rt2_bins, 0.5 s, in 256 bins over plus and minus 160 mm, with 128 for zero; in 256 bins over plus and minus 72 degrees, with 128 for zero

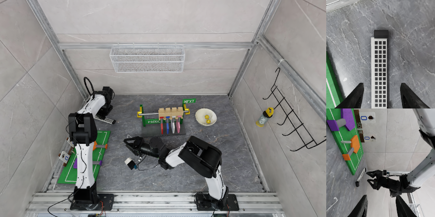R 248 148 150, 31 95 -4, 1 4 100, 43. L 506 368 58, 16 39 -91, 93 -36 1, 55. Camera -128 -44 890, 64 0 -77, 0 -100 0

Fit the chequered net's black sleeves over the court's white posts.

0 128 128 128 128 128 128 135 128 128 128 128 128 128 104
